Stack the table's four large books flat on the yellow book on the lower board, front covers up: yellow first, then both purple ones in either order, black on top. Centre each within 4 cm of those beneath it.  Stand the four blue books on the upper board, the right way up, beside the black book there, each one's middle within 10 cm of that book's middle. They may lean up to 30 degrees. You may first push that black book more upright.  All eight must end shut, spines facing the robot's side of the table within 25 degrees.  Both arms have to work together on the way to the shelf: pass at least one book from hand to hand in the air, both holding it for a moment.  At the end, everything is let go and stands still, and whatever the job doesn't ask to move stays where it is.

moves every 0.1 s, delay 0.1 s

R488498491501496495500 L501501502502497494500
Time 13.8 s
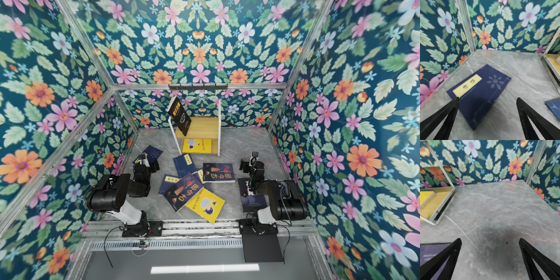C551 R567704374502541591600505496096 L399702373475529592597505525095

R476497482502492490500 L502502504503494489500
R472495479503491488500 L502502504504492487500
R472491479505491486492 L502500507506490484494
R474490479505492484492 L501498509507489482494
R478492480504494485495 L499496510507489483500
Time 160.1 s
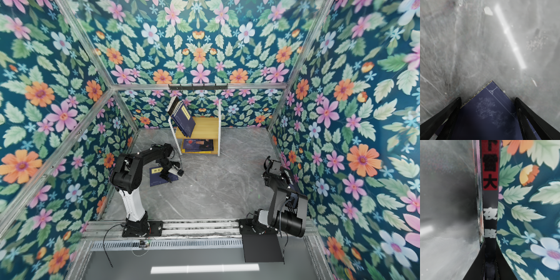C551 R620706333578561510561421503010 L443722354526595482453496412090

R499503498 L499502504
R499502498 L499502504
R499502499 L499502504
R500501499 L499502504
L499502504
R493488499 L497502506
R486474500 L496502507502499501500
R481461500 L494502509
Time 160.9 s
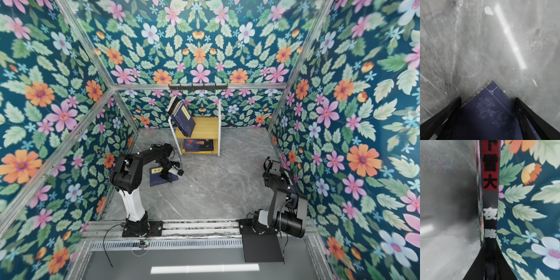C551 R618705333578562510562422505010 L442722354526595483453496412090

R482453501 L493502510502497500500
R482454496499503500491 L493502508
R487471491496504500491 L496501505
R479482491495499500491 L496501506500498499500
R470488493495494498491 L494501506499497499500
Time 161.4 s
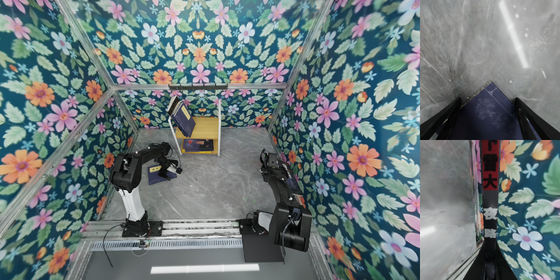C551 R611690336578561514561421503010 L439722358525596486457498410090

R464486498497491498491 L493501507499496499500
R463485501499489497491 L490501509499494499500
R463486502500489496491 L489501508498493499500
R465488502500489495491 L489501507497493498500
R465488503501489495491 L487501507497492498500
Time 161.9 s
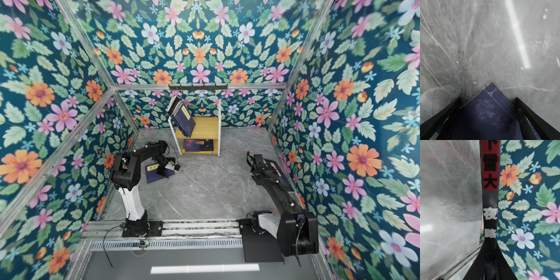C551 R595688338574561527559421517010 L434722363525596490465500407090

R466488503501489495491 L485501508497492498500
R467487504501490494491 L484501507497492498500
R466488505501489494491 L483501507497492498500
R466489505501489493491 L483501506497492498500
R468489505501489494491 L485501505497493498500
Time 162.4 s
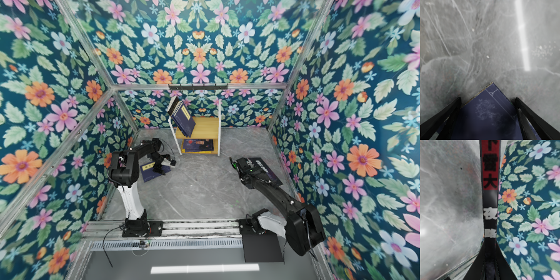C551 R578687341568558544551419528010 L426722369526596494478500402090

R467489506501489493491 L484501505497492498500
R466488507501488493491 L483501504497492497500
R466489507501488493491 L484501504497493497500
R466489508502487493491 L483501503497492497500
R464489509503487493491 L483501503497492497500
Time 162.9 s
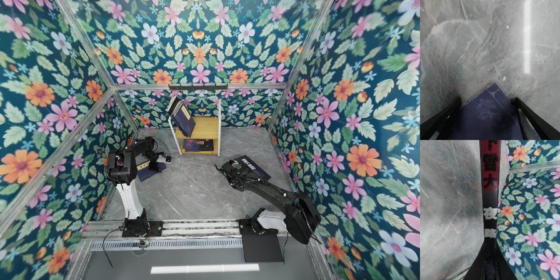C551 R561686344559556558543417536010 L416722374527596498491500400090

R464489509503487492491 L484501502497493497500
R462489511503486493491 L483501501497493497500
R461489512504486493491 L483501500497493497500
R460489513504485493491 L483501500497492497500
R457490514505485492491 L483501499497492497500
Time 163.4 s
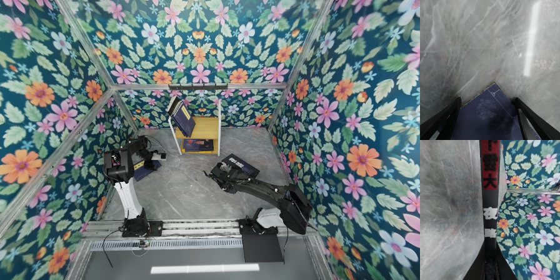C551 R545685347548553570531415542010 L406722377527596502505500400090

R456490514506485492491 L484501499497492497500
R455490515506485493491 L484501498497493496500
R469490512505489494491 L491501497497495496500
R468490513506489495491 L491501495497495496500
R464491513507489494491 L490501495497494496500
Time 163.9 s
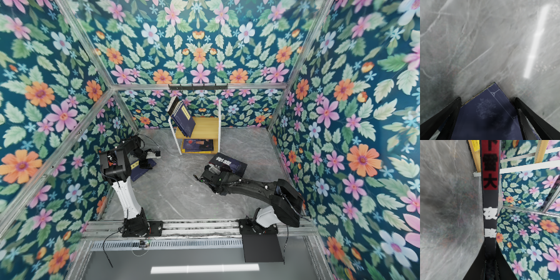C551 R529685350535548580520412544010 L397722380526596506517501401090

R455492514508486494491 L487501496497493496500
R465493511506490495491 L491501496497495496500
R464491513508490496491 L492502495497495496500
R461491514509490496491 L491502494497495496500
R453493515510488496491 L487502494497493496500
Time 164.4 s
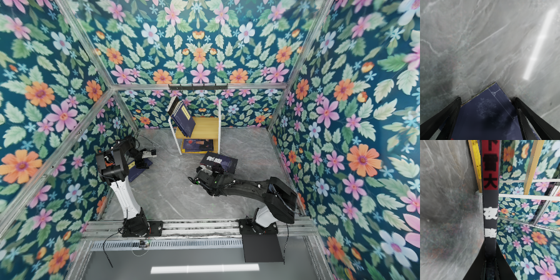C551 R517685353524543587511410542010 L390722381525596509525502403090

R463494511508491497491 L491502494496495496500
R462493512509491498491 L490502493496494497500
R460492513510490499491 L491502493496494497500
R452495514511489499491 L487502491496493498500
R463496510508491499491 L491502492496495497500
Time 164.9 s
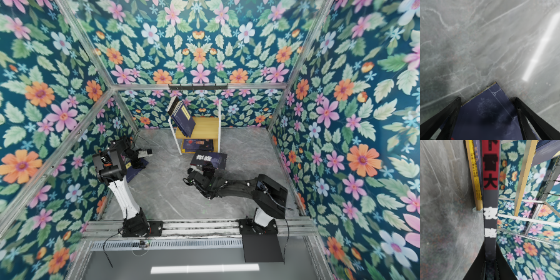C551 R501685358511534593502406534010 L381722381523597511536502407090

R462496510508491499491 L491502492496494498500
R458494511509489500491 L491502492495493498500
R450496513510487501491 L488502492495492499500
R458495510508489501491 L492502493496494498500
R469490507505492503491 L487502493495491498500
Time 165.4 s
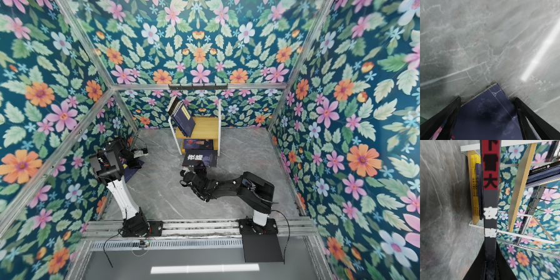C551 R489688361502526597493404526010 L373722380519597512546502411090

R478485504504495505492 L482502495495488499500
R483486503503496506492 L477502496494486500500
R485491502502496505491 L474501495493484501500
R487494502501496504491 L475501493492486503500
R488495501501497504491 L480501491491488504500
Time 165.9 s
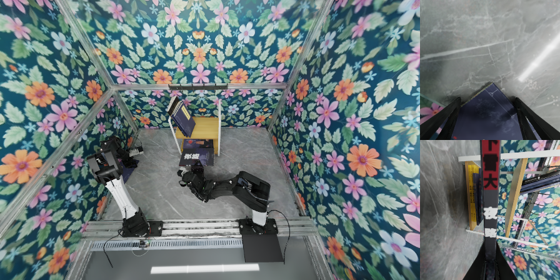C551 R485686362498523597493403522010 L363722381513598512560502420090

R489496501500497503491 L488502491490492504500
R491497501500498502491 L494502492490493503500
R495500501 L494502493491495501500
R498502500 L490502492493496501500
R500502500 L490501491494497501500
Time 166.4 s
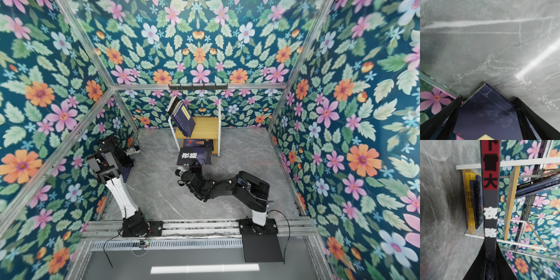C551 R482684362495522597496402522010 L357722382507600506568499427090

L490501491496498502500
L491501491496499502500
L494500493497499502500
L496498494497499502500
L498497495497499502500
L500496497497498502500
L503495498497498502500
L504494499497499502500
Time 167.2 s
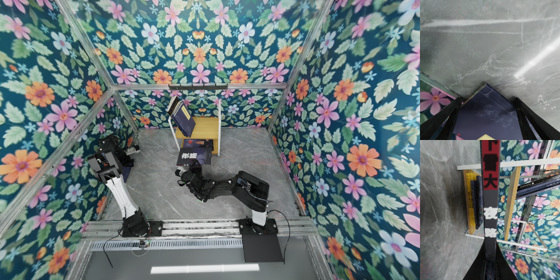C551 R482684362495522597496403522010 L357722382507600504569498428090

L504494499497499501500
L504494498
L505494498
L505494498
L505494498
